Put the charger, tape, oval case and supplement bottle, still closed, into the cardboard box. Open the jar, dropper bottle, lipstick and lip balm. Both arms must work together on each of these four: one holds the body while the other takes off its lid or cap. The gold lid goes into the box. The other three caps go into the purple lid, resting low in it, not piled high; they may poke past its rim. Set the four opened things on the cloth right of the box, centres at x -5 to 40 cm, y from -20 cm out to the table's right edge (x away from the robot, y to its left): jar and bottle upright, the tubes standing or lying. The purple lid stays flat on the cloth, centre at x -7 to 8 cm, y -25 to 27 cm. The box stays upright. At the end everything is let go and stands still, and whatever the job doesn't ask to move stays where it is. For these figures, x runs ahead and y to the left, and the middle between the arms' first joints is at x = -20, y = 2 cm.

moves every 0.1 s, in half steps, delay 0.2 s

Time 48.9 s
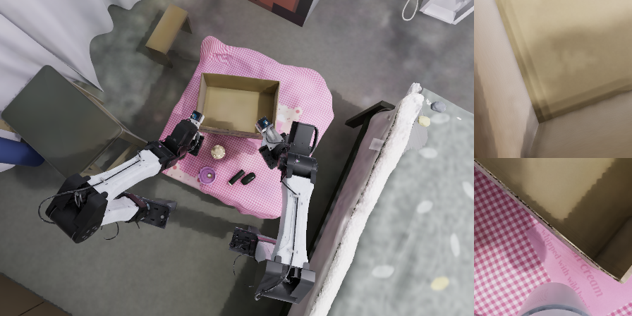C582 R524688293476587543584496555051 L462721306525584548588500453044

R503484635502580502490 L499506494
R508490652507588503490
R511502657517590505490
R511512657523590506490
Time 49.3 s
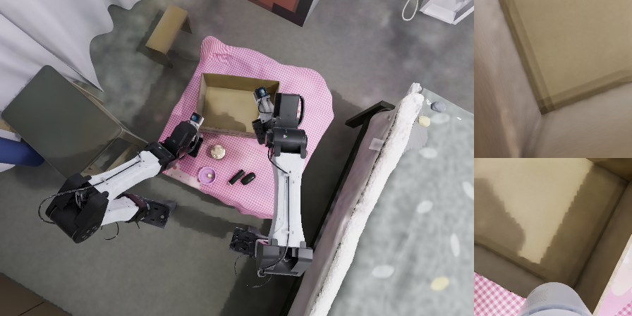C582 R521682310489589545595496532051 L461722305525585547588501452044

R512542641523584508490
R514562633524578511490
R512572610523560508490
R511568594526544505490
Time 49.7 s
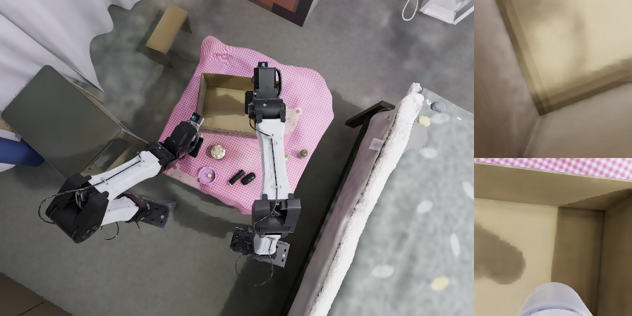C582 R519692331505588548600498494051 L461723305525585547588500452044

R510548567522526500490
R508536546521514498490
R508524524513508496490
R510520514507504497490
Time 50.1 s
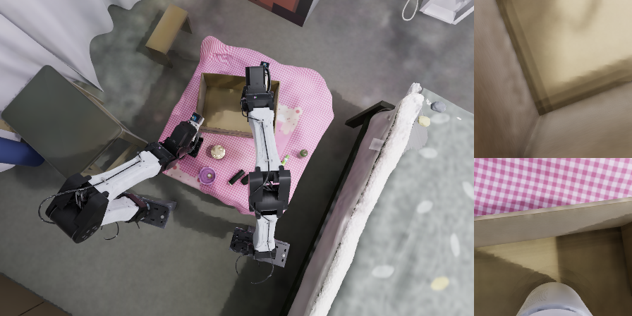C582 R519708341512587548597501474051 L461723305525585547588500452044

R507504516507504497490
R507496516509504496490
R508496514507504497490
R508496512507502497490
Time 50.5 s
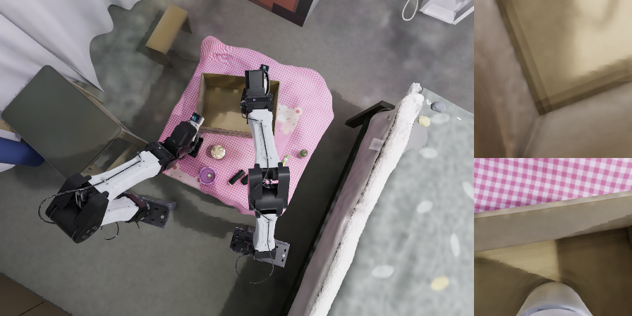C582 R519712342512586549596501473051 L461723305525585547588500452044

R508496512507502497490
R508496512507502497490
R508496510505502497490
R507496507
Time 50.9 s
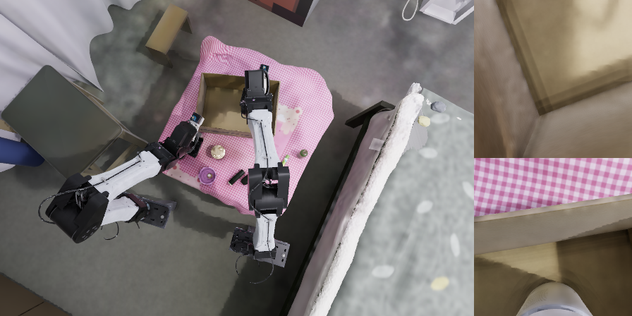C582 R519712342513586550596501473051 L461723305525585547588500452044

R505496505
R504496503
R504496503
R502496502
